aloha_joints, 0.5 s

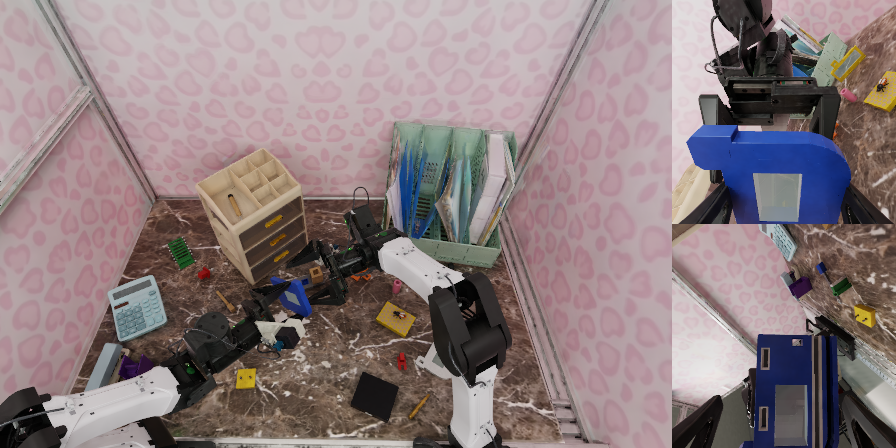R joints 27 113 85 -35 -75 61, 306 30 209, -32 92 -23, -44 -36 -82, 96. L joints -43 66 20 40 2 56, 260 48 211, 69 -71 -12, -48 -33 -82, 76. Camera -103 -57 912, 63 2 -77, 1 -100 -1
[-0.751, 1.156, 0.349, 0.697, 0.041, 0.970, 0.79, 0.477, 1.971, 1.490, -0.605, -1.302, 1.063, 1.00]

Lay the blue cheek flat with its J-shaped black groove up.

[-0.751, 1.142, 0.356, 0.721, 0.041, 0.971, 0.64, 0.477, 1.971, 1.490, -0.605, -1.302, 1.063, 1.00]
